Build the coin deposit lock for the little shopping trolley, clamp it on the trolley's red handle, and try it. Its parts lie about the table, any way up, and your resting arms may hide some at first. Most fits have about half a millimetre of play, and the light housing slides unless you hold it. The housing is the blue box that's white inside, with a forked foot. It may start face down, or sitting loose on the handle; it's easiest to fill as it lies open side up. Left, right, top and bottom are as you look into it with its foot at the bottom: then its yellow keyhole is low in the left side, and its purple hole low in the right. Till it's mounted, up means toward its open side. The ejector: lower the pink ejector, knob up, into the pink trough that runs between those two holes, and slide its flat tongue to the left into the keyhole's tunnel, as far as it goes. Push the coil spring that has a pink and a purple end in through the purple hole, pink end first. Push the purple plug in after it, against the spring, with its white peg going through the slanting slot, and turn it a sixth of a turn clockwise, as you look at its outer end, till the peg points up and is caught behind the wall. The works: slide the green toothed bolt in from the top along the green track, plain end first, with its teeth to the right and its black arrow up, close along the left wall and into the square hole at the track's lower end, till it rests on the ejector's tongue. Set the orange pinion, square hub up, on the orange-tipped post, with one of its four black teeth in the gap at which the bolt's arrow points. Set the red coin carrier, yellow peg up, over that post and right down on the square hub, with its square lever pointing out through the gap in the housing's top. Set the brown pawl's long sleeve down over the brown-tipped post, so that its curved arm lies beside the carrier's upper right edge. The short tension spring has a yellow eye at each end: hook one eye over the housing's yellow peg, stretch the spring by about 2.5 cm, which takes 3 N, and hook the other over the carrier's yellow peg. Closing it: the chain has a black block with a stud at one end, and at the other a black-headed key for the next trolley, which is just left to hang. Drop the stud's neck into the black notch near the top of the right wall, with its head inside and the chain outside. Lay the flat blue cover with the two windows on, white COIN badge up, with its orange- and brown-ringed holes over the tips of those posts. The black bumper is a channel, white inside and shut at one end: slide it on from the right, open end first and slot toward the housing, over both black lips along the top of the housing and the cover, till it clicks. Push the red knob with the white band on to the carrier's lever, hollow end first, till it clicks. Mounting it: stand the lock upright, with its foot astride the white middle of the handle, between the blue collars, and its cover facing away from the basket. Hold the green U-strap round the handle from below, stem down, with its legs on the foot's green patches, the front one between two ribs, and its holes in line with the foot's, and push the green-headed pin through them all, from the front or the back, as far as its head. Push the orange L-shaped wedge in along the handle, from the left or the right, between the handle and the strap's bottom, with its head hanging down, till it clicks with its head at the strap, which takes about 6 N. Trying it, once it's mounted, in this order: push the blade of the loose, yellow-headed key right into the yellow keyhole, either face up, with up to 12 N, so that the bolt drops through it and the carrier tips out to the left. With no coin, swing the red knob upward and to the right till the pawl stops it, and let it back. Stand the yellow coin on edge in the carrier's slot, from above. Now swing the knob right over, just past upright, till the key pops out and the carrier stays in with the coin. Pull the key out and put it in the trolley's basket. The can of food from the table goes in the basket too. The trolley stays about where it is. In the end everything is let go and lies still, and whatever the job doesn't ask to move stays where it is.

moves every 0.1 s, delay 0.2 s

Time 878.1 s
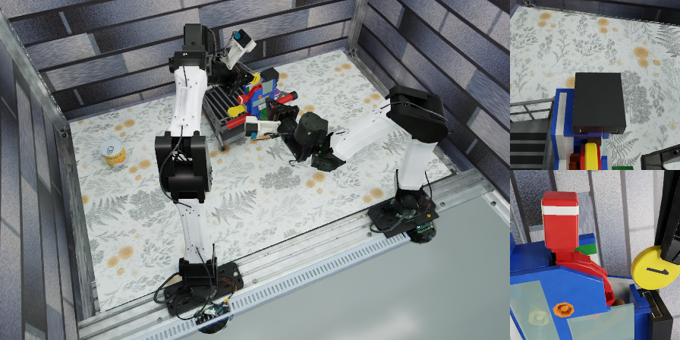C554 R507677439454490588516401497000 L496663444572551547554500416005

L499502501
L499502501
L499502501
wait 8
L498504499497500502495
L498507498495500504495
L498507498495500504495
L499511501495500503495
L500514502495500503495
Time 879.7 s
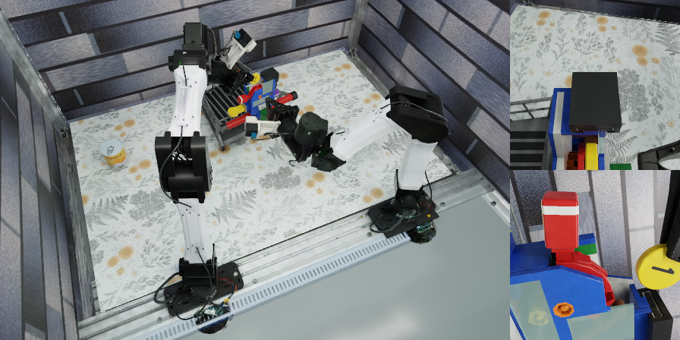C554 R507677439454490588516401497000 L496662443572552546554501416005

L500512503496500502495
L500509503497500502495
L500506502
L500505502
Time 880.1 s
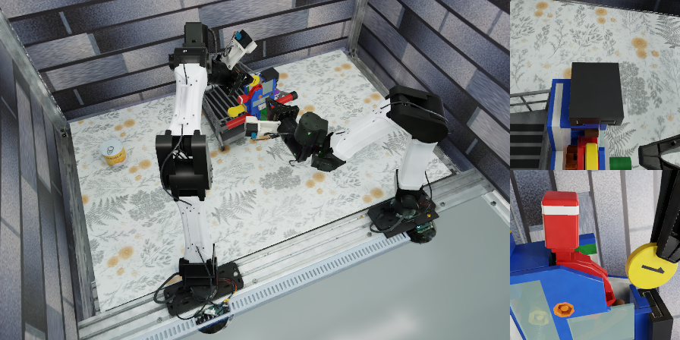C554 R507677439454490588516401497000 L496665443571555544554499416005

L501506502
L501505502
L501504501
hold
